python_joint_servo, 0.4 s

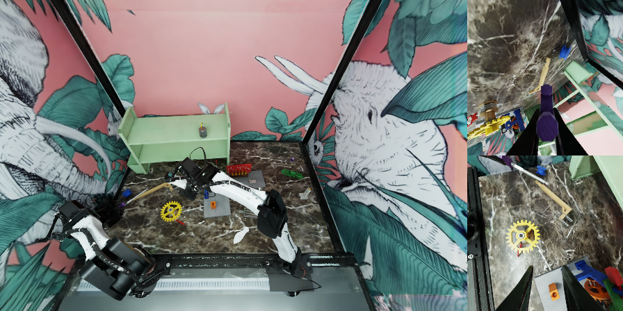R joints 58 119 112 -50 -8 -15, 262 156 179, 17 53 -83, 97 -25 3, 40. L joints 57 61 41 -45 39 -79, 216 435 135, 71 -8 -70, 58 63 51, 18. Camera -106 -46 891, 63 -2 -77, -1 -100 2
right.servo_j([1.004, 2.074, 1.956, -0.868, -0.148, -0.269])
right.gripper.move(0.040)
left.servo_j([0.989, 1.066, 0.713, -0.793, 0.689, -1.383])
left.gripper.move(0.018)

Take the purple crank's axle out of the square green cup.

left.servo_j([1.004, 1.203, 0.648, -0.897, 0.715, -1.549])
left.gripper.move(0.000)
